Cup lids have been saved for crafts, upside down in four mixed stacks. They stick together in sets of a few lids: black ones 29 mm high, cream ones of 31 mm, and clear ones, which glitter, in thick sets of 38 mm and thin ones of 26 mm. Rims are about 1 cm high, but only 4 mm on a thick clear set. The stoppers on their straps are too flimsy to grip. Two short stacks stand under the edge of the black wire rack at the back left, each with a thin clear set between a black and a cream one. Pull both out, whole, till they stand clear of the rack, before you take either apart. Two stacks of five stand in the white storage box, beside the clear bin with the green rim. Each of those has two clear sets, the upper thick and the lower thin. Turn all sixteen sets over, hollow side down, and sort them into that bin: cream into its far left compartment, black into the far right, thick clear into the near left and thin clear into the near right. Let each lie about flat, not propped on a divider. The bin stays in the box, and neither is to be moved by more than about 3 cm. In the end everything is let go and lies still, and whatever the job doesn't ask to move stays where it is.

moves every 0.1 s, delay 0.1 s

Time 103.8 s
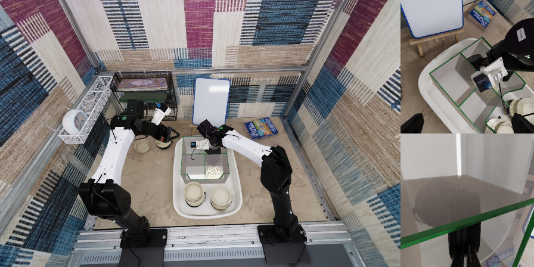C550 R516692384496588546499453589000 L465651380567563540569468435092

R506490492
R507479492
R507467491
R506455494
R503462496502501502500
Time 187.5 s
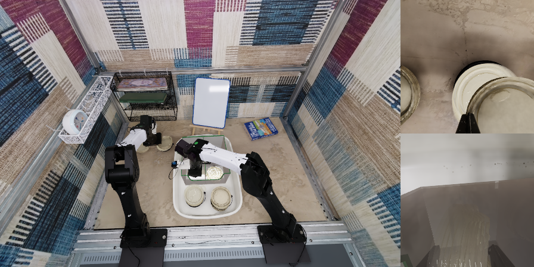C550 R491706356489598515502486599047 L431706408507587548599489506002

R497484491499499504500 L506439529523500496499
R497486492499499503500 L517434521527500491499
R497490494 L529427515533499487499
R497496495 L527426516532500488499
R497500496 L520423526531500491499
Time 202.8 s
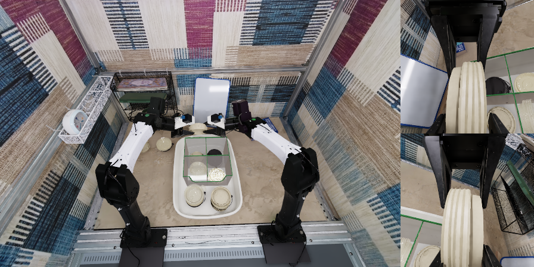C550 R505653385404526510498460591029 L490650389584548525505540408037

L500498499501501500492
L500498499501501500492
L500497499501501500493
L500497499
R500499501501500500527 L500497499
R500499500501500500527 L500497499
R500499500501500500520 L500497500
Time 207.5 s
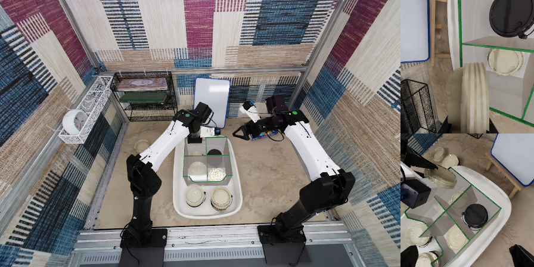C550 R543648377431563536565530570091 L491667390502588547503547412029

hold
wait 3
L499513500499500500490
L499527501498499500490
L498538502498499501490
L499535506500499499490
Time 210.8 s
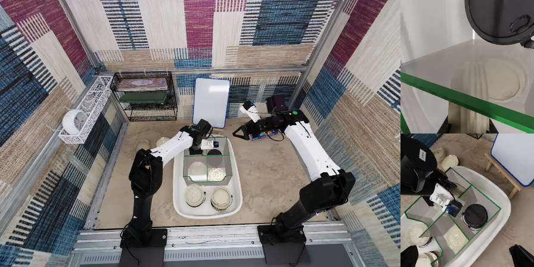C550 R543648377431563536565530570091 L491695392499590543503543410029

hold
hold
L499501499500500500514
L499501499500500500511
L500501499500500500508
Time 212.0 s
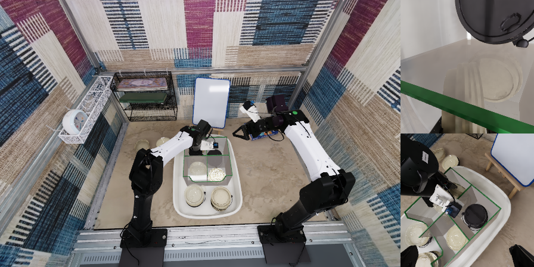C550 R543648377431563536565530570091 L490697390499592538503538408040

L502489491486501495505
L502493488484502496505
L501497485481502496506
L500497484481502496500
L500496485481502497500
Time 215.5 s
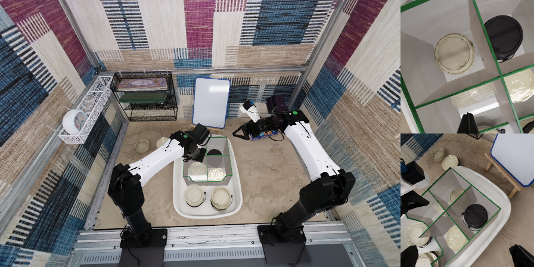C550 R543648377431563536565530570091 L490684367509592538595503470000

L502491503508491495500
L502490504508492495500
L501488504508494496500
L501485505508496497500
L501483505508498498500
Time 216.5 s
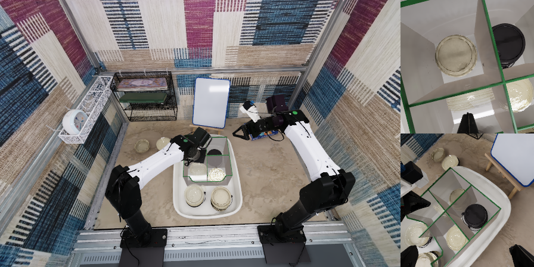C550 R543648377431563536565530570091 L490684367509589544598500479000

L501497502
hold
hold
hold
L501505501499495500500
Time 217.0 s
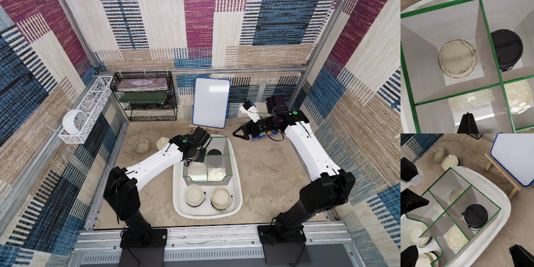C550 R543648377431563536565530570091 L490683367509588546598501479000

L501509501498490500500
L501515501498485500500
L501520502497482500500
L500526502496481501500
L499529503496480501500
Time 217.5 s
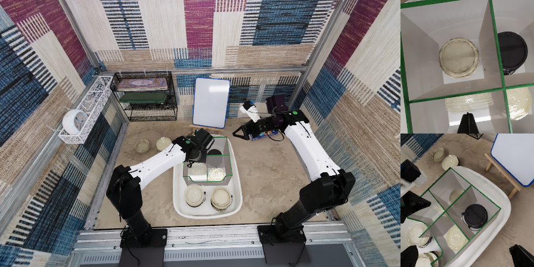C550 R543648377431563536565530570091 L491686367503589546600500493000

L499531504497483501500
L499532505498486501500
L499532504499490500500
L497534502498494501500
L497527500498496502500
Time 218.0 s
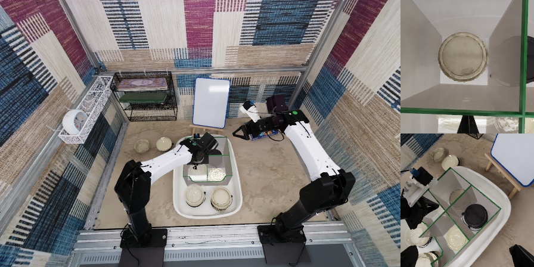C550 R543648377431563536565530570091 L492694368497589545600500507000

L498519500498497502500
L498513500
L497512499498498502500
L496512492498499502500
L496511486497499503500
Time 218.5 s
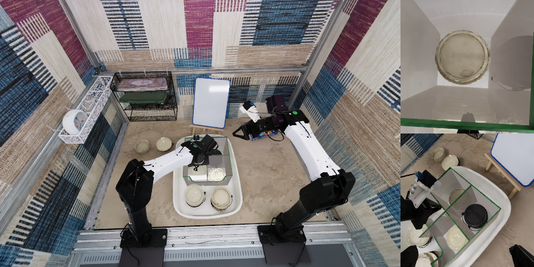C550 R543648377431563536565530570091 L492697368497589546600499509000

L497509480497499503500
L498503479
L497503474
L496503472497500500500
L495503472496500501500
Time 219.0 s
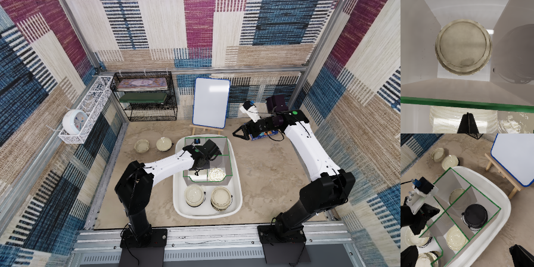C550 R543648377431563536565530570091 L492699363495588547600501510000

L494503473497499501500
L494505474496499501500
L493505474497499501500
L493507474496499502500
L493508475496499502500
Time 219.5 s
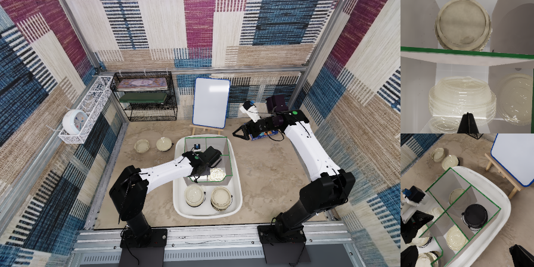C550 R543648377431563536565530570091 L493699355496588547600499509000

L493508481496499502500
L492507487497499502500
L491501487497499503500
L492495484497499503500
L492493480497499503500
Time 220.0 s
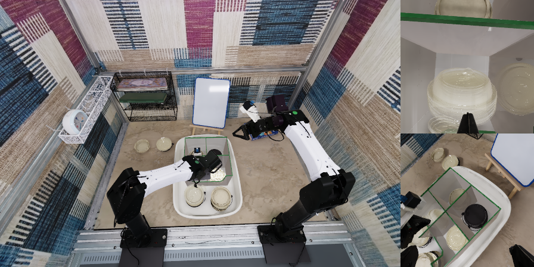C550 R543648377431563536565530570091 L493699351496589546600499509000

L492491481498499502500
L492491484
L492493488
L491497488
L491499488499499502500
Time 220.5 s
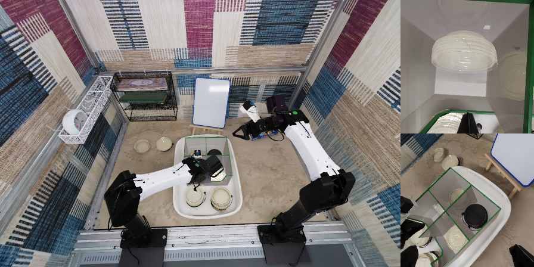C550 R543648377431563536565530570091 L493697346496589545600500509000

L491499487
L492498486
L492498489
L492499492499499503500
L491499495499498503500
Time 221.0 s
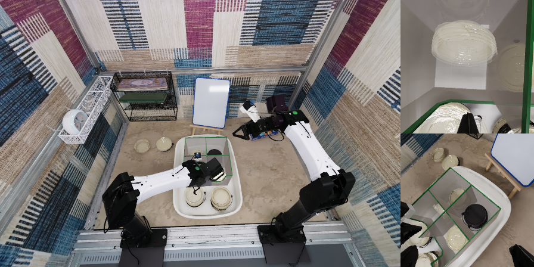C550 R543648377431563536565530570091 L494697343497589545600499509000

L491499496499499503500
L492499496
L493499496
L494499497
L495499498
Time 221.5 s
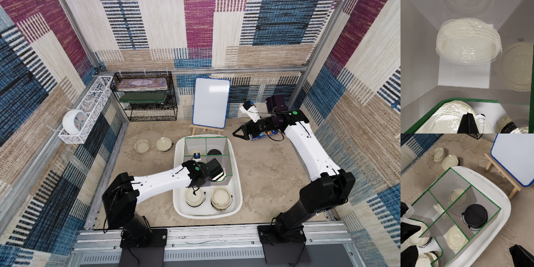C550 R543648377431563536565530570091 L492697342495589544600501509000

L497500499
L498500499
hold
hold
hold
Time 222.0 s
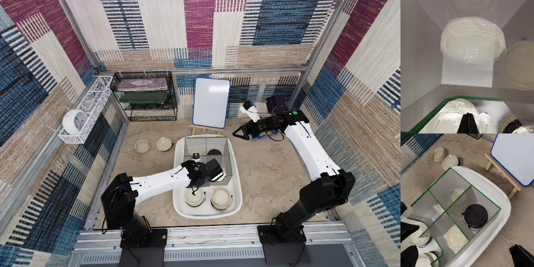C550 R543648377431563536565530570091 L491696341494590544600502510000

hold
L500496512
L500491524
L501488537
L504487546
L505496533498503500500
L506502531497504501500
L506505534496504500500
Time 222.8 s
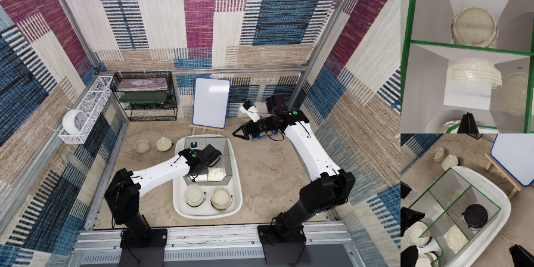C550 R543648377431563536565530570091 L489691354493588546599501513000

L508504530497504500500
L507511527497504499500
L508517522498505499500
L511519517498504498500
L510519513499503498500
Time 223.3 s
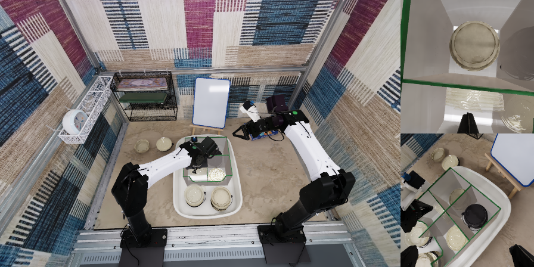C550 R543648377431563536565530570091 L489694363491589544599503512000

L510517507499503497500
L509518503499503498500
L507516502498503498500
L507512503498502498500
L508510504498502498500
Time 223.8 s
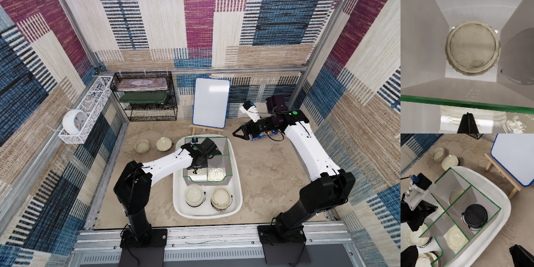C550 R543648377431563536565530570092 L489697365492589545599503512000

L507509503498502499500
L507509496498502499500
L507509490498502499500
L505508484
L504506479
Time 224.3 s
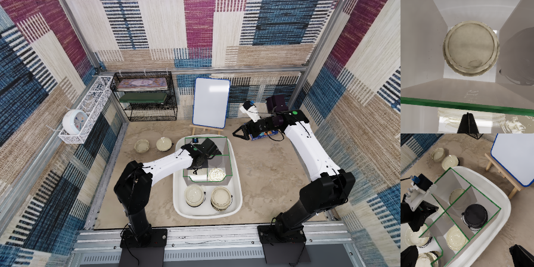C550 R543648377431563536565530570092 L490698364493588546599502511000

L504506475497501499500
L502506475497500499500
L501504476
L500505475
L500506475
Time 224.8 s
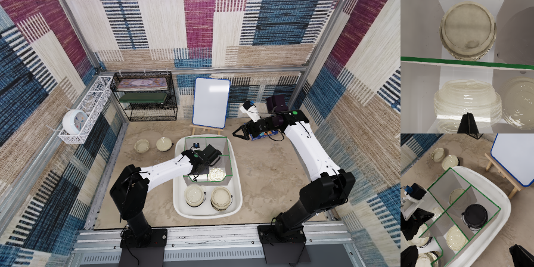C550 R543648377431563536565530570092 L491698357494589546600501510000

L499507475
L498506482
L497507484
L497506486
L498506485
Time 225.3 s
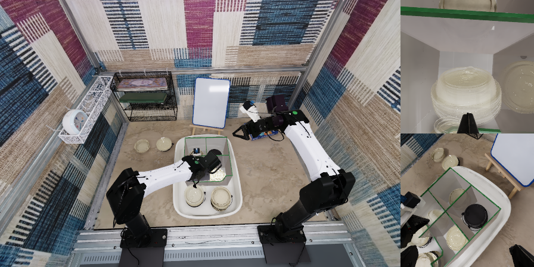C550 R543648377431563536565530570092 L492700349495589545600501509000

L498505489
L498504491
L497504491
L497504490
L498504491
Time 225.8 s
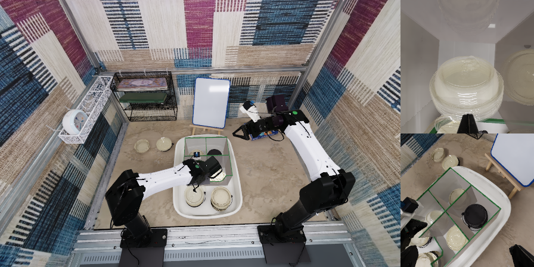C550 R543648377431563536565530570092 L491702345494590543600502509000

L499500495
L500497498
L500496500
L500495500
L500496500
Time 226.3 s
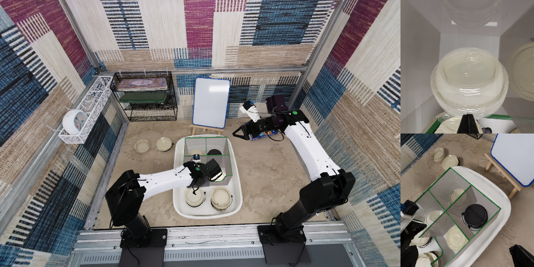C550 R543648377431563536565530570092 L491703344494590543599502510000

L500496500
L500496500
L500498501
hold
hold
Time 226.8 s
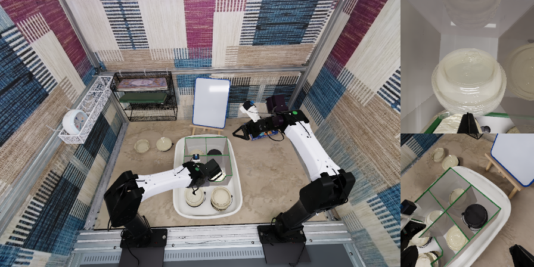C550 R543648377431563536565530570092 L491702344494590544599501510000

hold
L501502504
L501504507
L501506510
L502507512
L501508512
L502509512
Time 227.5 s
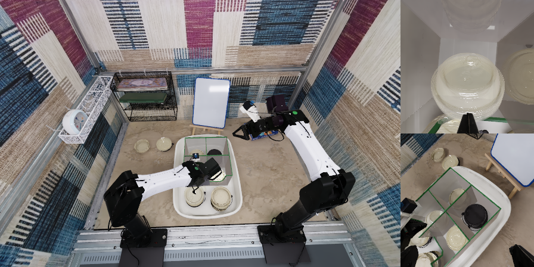C550 R543648377431563536565530570092 L491702346495589545599500512000

L502508512
L503507512
L504505510
L506504507
L506503505
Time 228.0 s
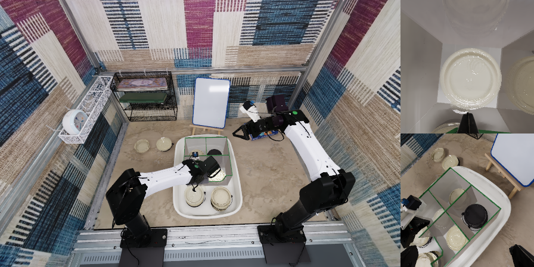C550 R543648377431563536565530570092 L490704348493589545599501512000

L506503505
L506503505
L505503505
L504503503
L503502501
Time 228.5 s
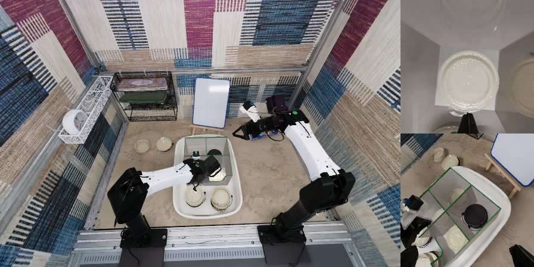C550 R543648377431563536565530570092 L491704349494589545599502511000

L502501500
hold
hold
hold
hold
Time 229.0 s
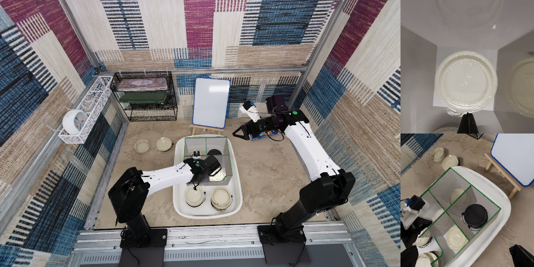C550 R543648377431563536565530570092 L492704350494590544600501510000

L502489494500501500500
L504477489
L506468482499503500500
L505463475499505500500
L500463468499507501500
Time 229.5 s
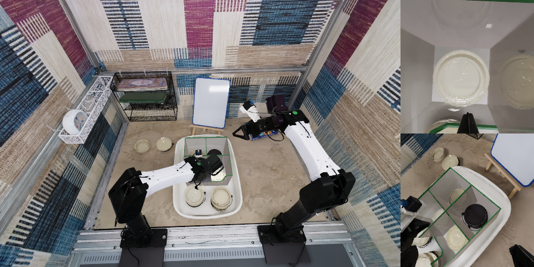C550 R543648377431563536565530570092 L494699348496590544600501507000

L496463464498509501500
L490469462497513501500
L484473461496516501500
L473483465496519502526
L464494468496521503526
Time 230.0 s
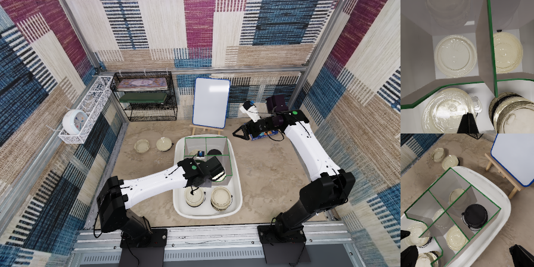C550 R543648377431563536565530570092 L495687337504590543600499492004

L469503477496516504518
L472507485496514504500
L475508493497511503500
L474510494497510503500
L481506495499509500500
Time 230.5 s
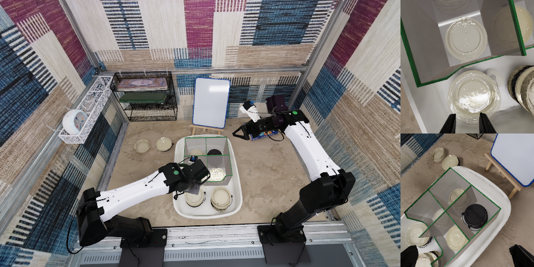C550 R543648377431563536565530570092 L482687332508592537597502475026

L486505496500508499500
L489506497500506499500
L490506499500505499500
L492506500500504499500
L492506499500503499500
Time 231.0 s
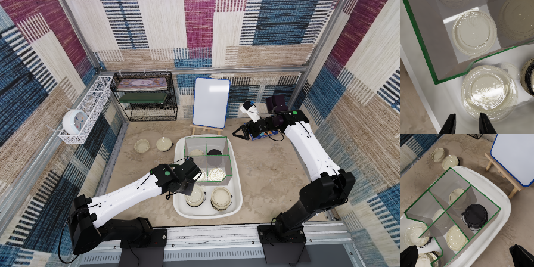C550 R543648377431563536565530570092 L478689332510593536595502469026

L492505499500503499500
L492505499501503499500
L494503499
L497502498
L499501498
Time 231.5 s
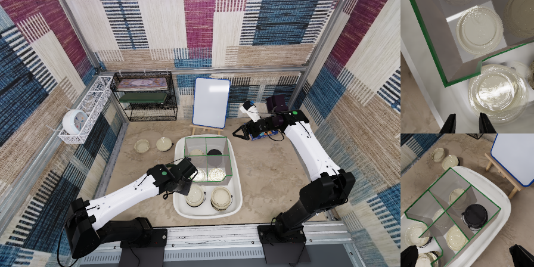C550 R543648377431563536565530570092 L475690333511593536594502467026

L499501497
L498501497
L498501497
hold
hold
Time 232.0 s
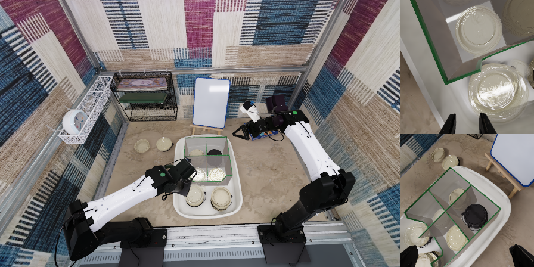C550 R543648377431563536565530570092 L475690332512592536594501466026

hold
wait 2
L502511502
L504521504
L504520504
L505520505
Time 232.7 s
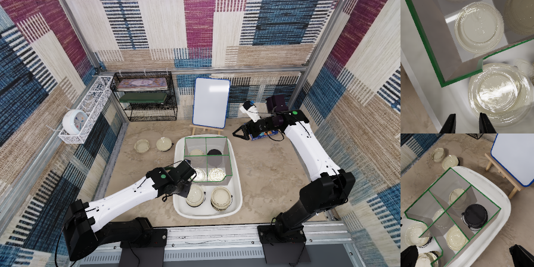C550 R543648377431563536565530570092 L475695332511593536594502466026

L506517507
L505519507
L505517507
L504512506
L504510506
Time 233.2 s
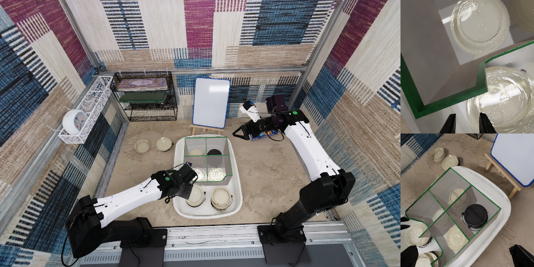C550 R543648377431563536565530570092 L476701333512593536594501466026

L502510505
L501511504
L501512504
L502512504
L501509503
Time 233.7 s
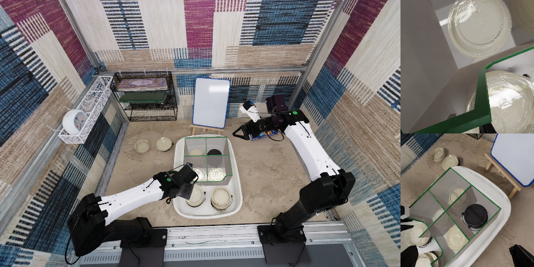C550 R543648377431563536565530570092 L477705334513592537594501466026

L501506503
L499505501
L498506500
L498506500
L498505500
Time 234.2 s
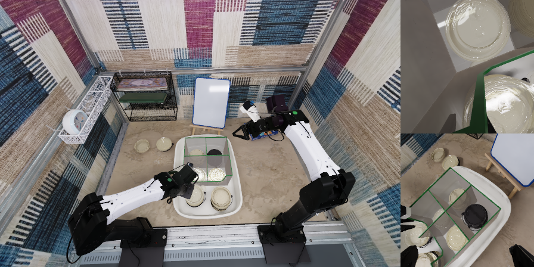C550 R543648377431563536565530570092 L477705335514592537594500466026

L498505499
L498505499
L498504498
L498504498
L498504498
L498504498
L498504498
L498504498
L498504498
L498503498
L498504498
L498504498498500501475
L498504498498500501475
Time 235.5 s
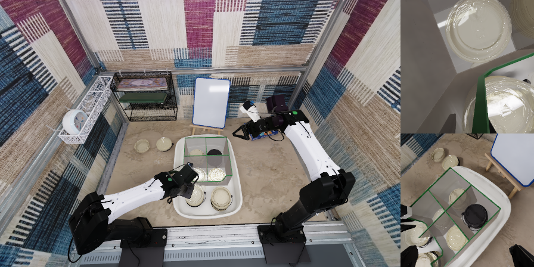C550 R543648377431563536565530570092 L478705336514592538594500466018

L495505497498500503489
L494505494497500503500
L495505494497500503500
L495505494497501503500
L496504495497501503500
R500498499 L499504490497500502500
R501496499 L502504485497500502500
R501492499 L505504481497500502500
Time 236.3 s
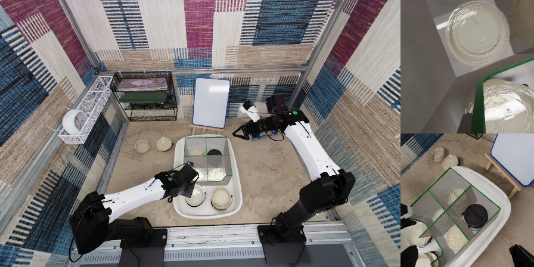C550 R543648377431563536565530570092 L478705336514591539594500467000

R501489498 L507504476497500502500
R500487499 L508505473496500502500
R500487498 L507505472495499501500
R498488498 L505505474495498501500
R496488498 L505505475495498501500
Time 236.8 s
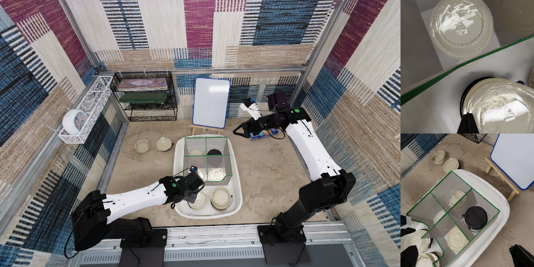C550 R543644378431562537565530570092 L483705331514590540594501465000

R493488497 L502504481496498502500
R491489498 L500504484495499501500
R487490498 L499501486494500501500
R486492499 L500498487494501501500
R485493500 L501492488494502501500
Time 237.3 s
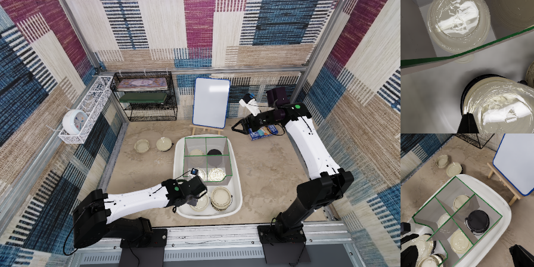C550 R539639378430561537564530571092 L483705328512590542595502469000

R485495500498501499500 L501487488495502501500
R484495501498502499500 L502480489495502500500
R484496502498502498500 L503473492497501499500
R485496504499502498500 L504460497501500495500
R486498504 L507449502505498490500
